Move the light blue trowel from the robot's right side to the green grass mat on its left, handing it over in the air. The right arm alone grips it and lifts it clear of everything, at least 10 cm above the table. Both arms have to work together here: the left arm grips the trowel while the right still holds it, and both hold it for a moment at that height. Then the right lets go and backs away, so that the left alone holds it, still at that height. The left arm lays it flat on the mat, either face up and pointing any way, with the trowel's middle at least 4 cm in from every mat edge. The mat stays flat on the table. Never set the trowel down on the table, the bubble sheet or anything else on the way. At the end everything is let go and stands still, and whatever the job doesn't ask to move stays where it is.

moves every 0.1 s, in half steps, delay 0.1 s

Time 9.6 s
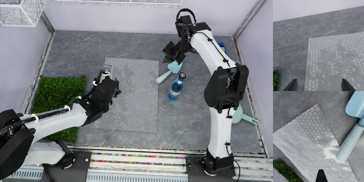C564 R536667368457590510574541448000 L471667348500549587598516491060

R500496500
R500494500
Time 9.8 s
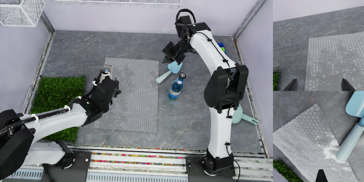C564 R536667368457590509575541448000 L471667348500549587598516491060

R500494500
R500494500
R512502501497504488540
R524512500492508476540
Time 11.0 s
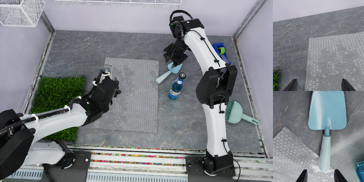C564 R543671368487599503570511430040 L471667348500549587598516491060

R511526491489502493500
R509526491489502493500
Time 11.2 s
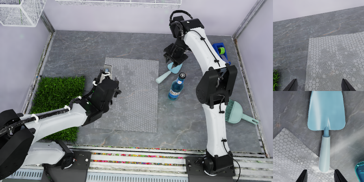C564 R543671368488599502570510429040 L471667348500549587598516491060

R508526493492502495500
R506520496494502496500
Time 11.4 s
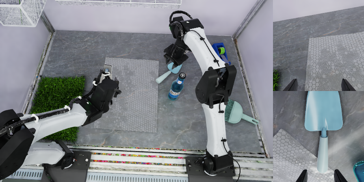C564 R544672367489599501570508429040 L471667348500549587598516491060

R504512498
R502506498
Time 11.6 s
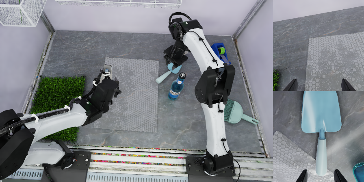C564 R544674367490600499570506428040 L471667348500549587598516491060

R502504500
hold
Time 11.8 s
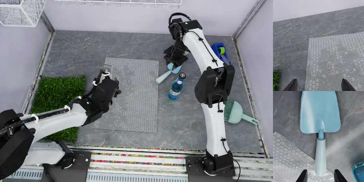C564 R544674367491600499569506428040 L471667348500549587598516491060

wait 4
R498524500
R496550500
R496566500
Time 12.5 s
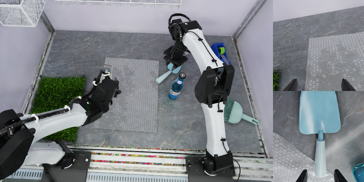C564 R544676366491600497569504428040 L471667348500549587598516491060

R493560511506500502500
R489540521512500503500
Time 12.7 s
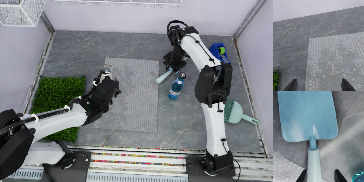C564 R545684364492599493569500428040 L471667348500549587598516491060

R488528523514500503500
R489516519512500503500
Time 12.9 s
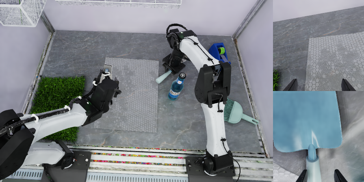C564 R544688365492599494569501428040 L471667348500549587598516491060

R489508515510500503500
R491498513508500503500
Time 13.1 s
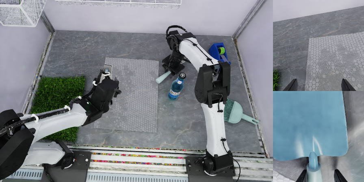C564 R544690365491600495569502428040 L471667348500549587598516491060

R491494511506500502500
R491492509506500502500
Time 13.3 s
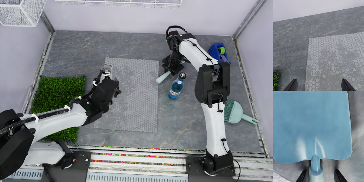C564 R544691366491600496569503428040 L471667348500549587598516491060

R492492507
R492492507
R492492505
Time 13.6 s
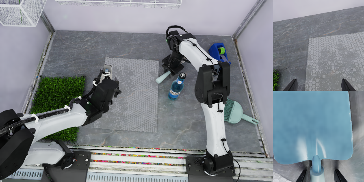C564 R544691366491600497569504427040 L471667348500549587598516491060

R494492502
R494492500
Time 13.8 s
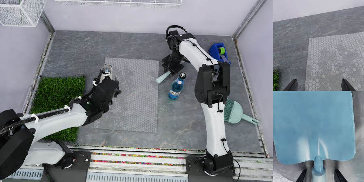C564 R544691367491600497569504427040 L471667348500549587598516491060

R496492500
R496492500
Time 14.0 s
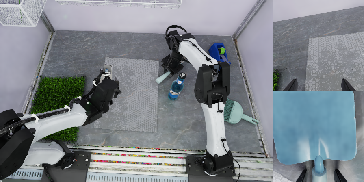C564 R544691367491600498569504428040 L471667348500549587598516491060

R496492500
R496492500
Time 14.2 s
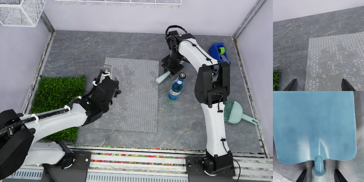C564 R544691367491600498569504428040 L471667348500549587598516491060

R496492500
R498492500
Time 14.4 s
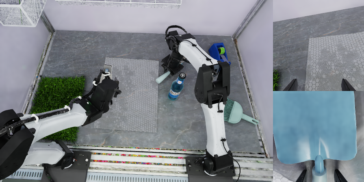C564 R543691367491600498569505428040 L471667348500549587598516491060

R498492500
R500492502
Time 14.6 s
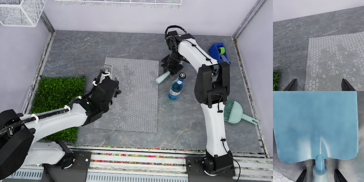C564 R543691366491600498569505428040 L471667348500549587598516491060

R500494502
R500494502
R500494502
R502494502
R502494502
R502496502
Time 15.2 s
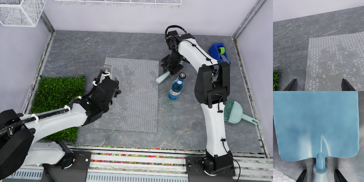C564 R543690366491600498569505428040 L471667348500549587598516491060

hold
hold
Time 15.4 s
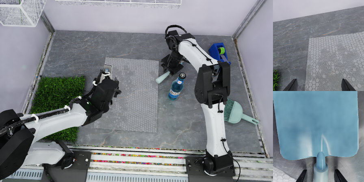C564 R543690366491600498569505428040 L471667348500549587598516491060

hold
R502500500500500500461
R502500502500500500461
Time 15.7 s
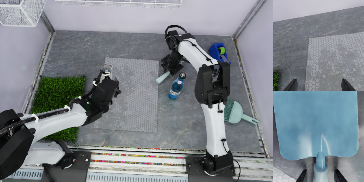C564 R543690366491600498569505428030 L471667348500549587598516491060

R500498502500498500482
R500498502500498500482
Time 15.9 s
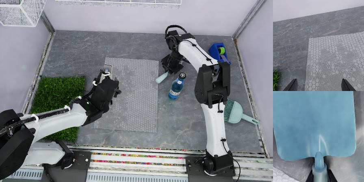C564 R543690366491600498569505428020 L471667348500549587598516491060

R500500502500498500482
R498488500 L508496493
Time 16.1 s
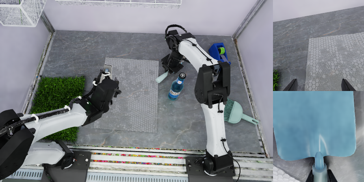C564 R543690367491600499569506428020 L471667348500549587598516491060

R498476498500496502490 L515494485500498498500
R480452505508486505490 L526486472500496496500
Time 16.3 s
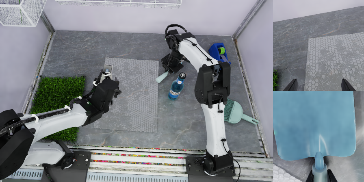C564 R543689367490600499569506428020 L471667348500549587598516491060

R467438510515476511490 L530476464501492492500
R431420515525458518490 L535462457503490492500
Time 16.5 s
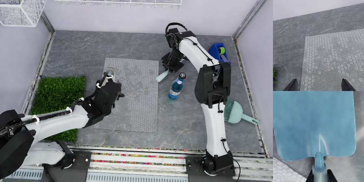C564 R543686367490599500570507429020 L474668345501550587598517489060

R395410515534442524490 L537454455503490492500
R369414493532436524490 L539450453504492498500
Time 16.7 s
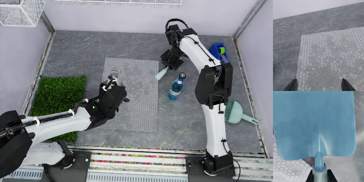C564 R539681368486599504576513436020 L479666341503550587598516488060

R360422472526436522490 L537454453502494502500
R374428445515446517490 L537458451503496510500
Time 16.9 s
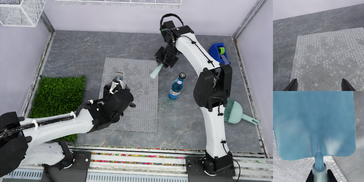C564 R530674367480598509584522450020 L484663336504549587598515487060

R389430428509456513490 L535464451501498516500
R404428413505464512490 L535470453502500522500
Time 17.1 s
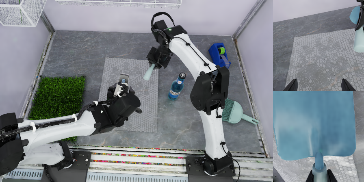C564 R520670362475596509589527463020 L490660332506548587598516485060

R409424404503466512490 L533474454502502526500
R422440423505468512490 L524480470504502526500
